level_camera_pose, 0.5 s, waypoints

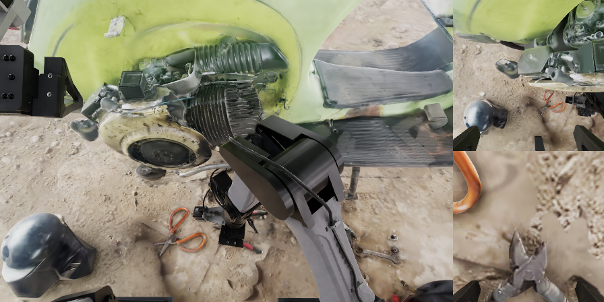R 16 737 179, -12 99 2, 14 0 99, 92. L -252 239 226, -1 87 49, 100 1 0, 92. Camera 755, 1 86 52, 100 -1 0
R504684295488599502514500599092 L437560306499587549600501500092

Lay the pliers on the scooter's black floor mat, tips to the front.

R506684295490600501514500599092
